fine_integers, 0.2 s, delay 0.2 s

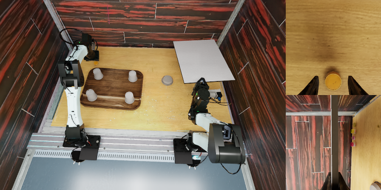R 328 -359 191, 95 -32 -5, -5 0 -100, 9. L 600 344 45, 47 3 -88, 7 -100 0, 45. Camera -190 -31 886, 50 1 -86, 3 -100 1
32779,-35911,19051,-10852,14814,-14318,920,59958,34366,4453,-30338,-1030,-7511,4534

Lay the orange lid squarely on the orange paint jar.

32777,-35938,19038,-10843,14836,-14314,0,58759,34287,1703,-30632,-1057,-6515,4456
